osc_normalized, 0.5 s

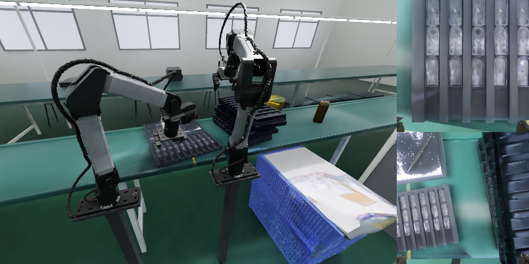R 274 -299 308, 46 1 -89, -1 -100 -2, 93. L 172 6 102, 42 10 -90, 17 -98 -3, 92. Camera -446 49 509, 83 -25 -50, -28 -96 0

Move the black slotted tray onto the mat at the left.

[0.000, 0.000, 0.000, 0.000, 0.000, 0.000, -1.00, 0.007, -0.009, -0.225, -0.013, 0.001, -0.023, -0.99]
